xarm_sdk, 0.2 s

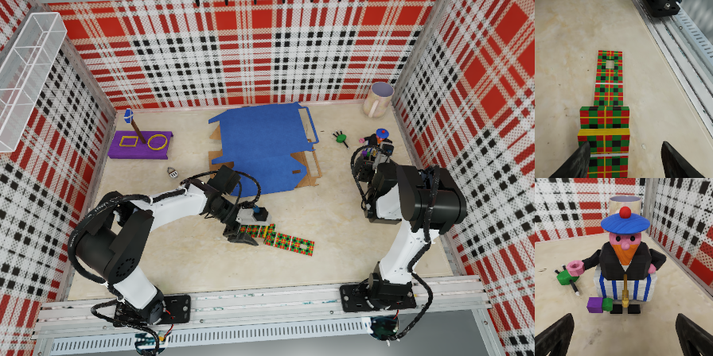R 419 -391 76, 92 -28 -28, -29 -96 0, 93. L 185 15 73, -30 -69 -66, -94 33 9, 65. Camera -111 3 874, 51 -3 -86, -6 -100 0
right.set_servo_cartesian([419.2, -390.5, 75.5, 179.6, -73.5, -16.5])
right.set_gripper_position(840)
left.set_servo_cartesian([185.2, 14.8, 72.7, 172.3, -48.2, -103.6])
left.set_gripper_position(584)

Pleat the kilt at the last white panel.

right.set_servo_cartesian([419.2, -390.3, 75.5, 179.5, -73.4, -16.5])
right.set_gripper_position(850)
left.set_servo_cartesian([205.6, 5.1, 78.0, 179.3, -47.6, -106.8])
left.set_gripper_position(592)
